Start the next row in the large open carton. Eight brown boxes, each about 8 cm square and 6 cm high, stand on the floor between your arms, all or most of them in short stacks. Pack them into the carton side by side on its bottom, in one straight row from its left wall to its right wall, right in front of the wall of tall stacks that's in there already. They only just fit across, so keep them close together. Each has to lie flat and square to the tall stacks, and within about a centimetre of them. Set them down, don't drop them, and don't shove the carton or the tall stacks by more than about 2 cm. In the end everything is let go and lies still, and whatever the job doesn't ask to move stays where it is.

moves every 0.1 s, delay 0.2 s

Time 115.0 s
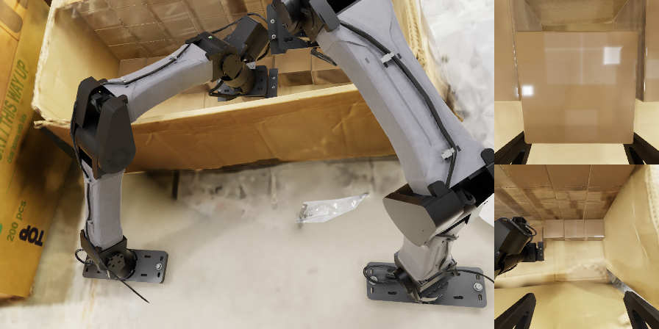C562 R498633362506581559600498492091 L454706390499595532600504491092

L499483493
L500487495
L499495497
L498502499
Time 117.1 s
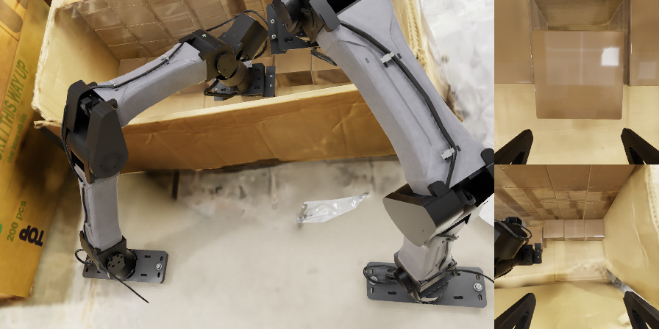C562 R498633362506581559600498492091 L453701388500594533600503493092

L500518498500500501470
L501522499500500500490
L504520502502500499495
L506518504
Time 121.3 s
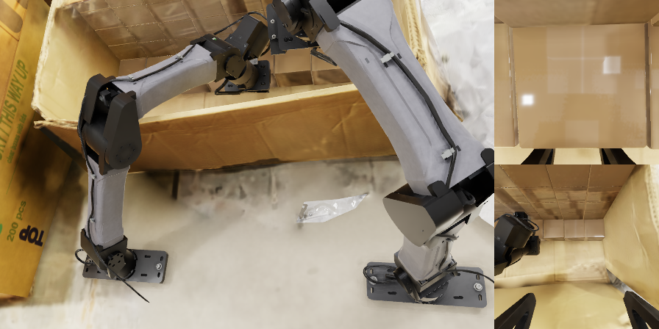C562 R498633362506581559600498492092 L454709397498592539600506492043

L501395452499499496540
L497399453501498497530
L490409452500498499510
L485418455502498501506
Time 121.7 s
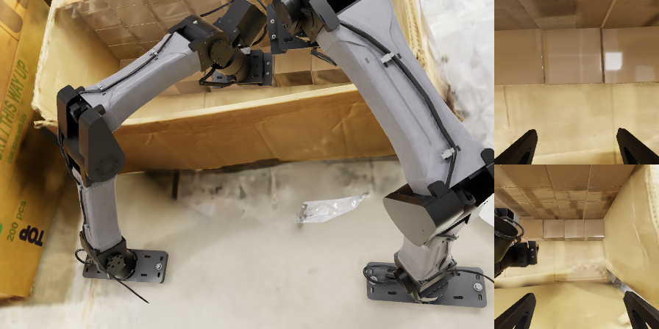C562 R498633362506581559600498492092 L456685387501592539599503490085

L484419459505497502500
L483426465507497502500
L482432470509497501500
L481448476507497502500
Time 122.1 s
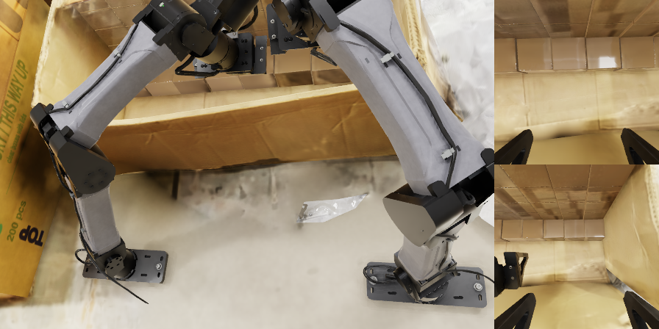C562 R498633362506581559600498492092 L457661378503590544599502490092

L480459480505497502500
L483471484503497501500
L485482487501497501500
L488489489
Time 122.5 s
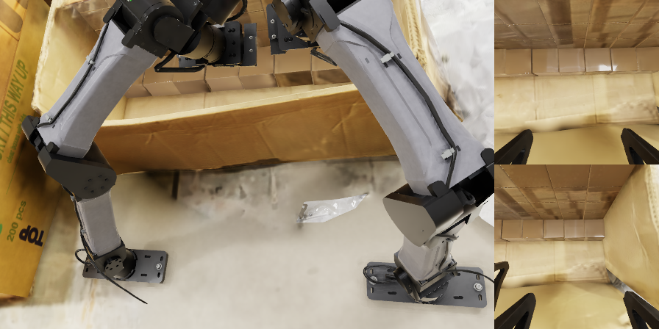C562 R498633362506581559600498492092 L456647373502586551600503491092

L490489490
L492488491
L493488491
L494488492
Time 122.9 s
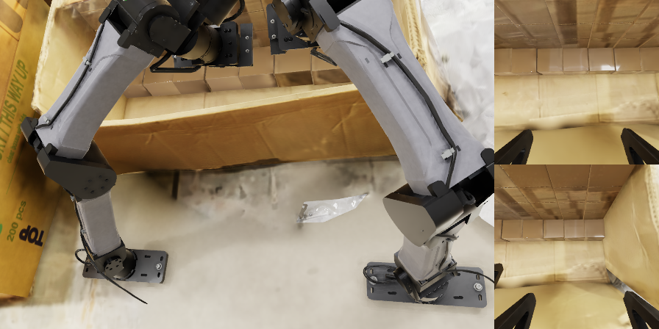C562 R498633362506581559600498492092 L454646373500586551600505492092

L494489494
L495491496
L497493498
L499497500
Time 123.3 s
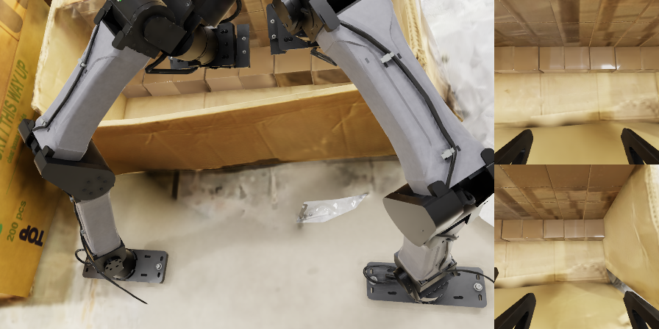C562 R498633362506581559600498492092 L453644371500586551600504493092

hold
L501503501
L501503501
L501503501
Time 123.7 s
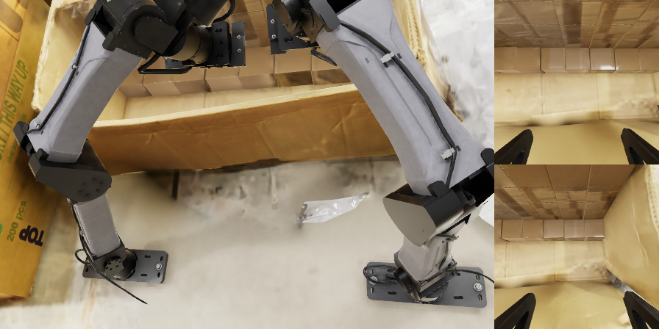C562 R498633362506581559600498492092 L452643370501586552600503493092

L501502501
L501502501
L501502501
L501502501
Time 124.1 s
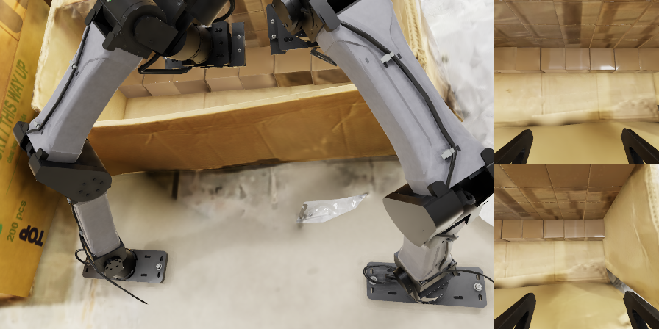C562 R498633362506581559600498492092 L452643370501586552600503493092

L501502501
L501502501
L501502501
L501502501
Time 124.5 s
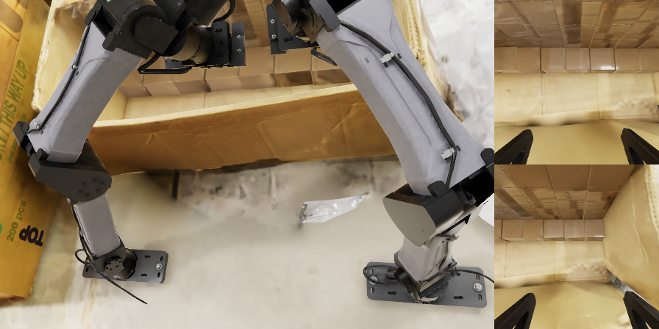C562 R498633362506581559600498492092 L452643370501586552600503493092

L501502501
L501502501
L501502501
L501502501
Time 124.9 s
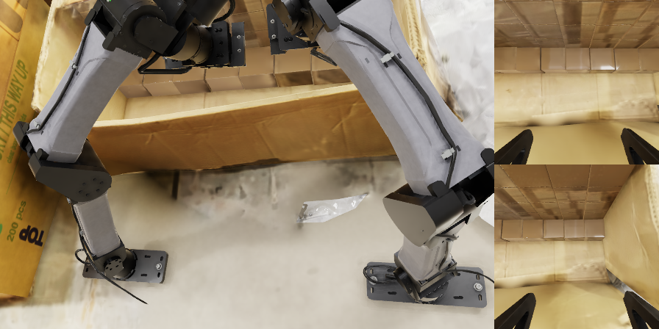C562 R498633362506581559600498492092 L452643370501586552600503493092

L501502501
L501502501
L501502501
L501502501
L501502501
L501502501
L501501501
L501501501
done
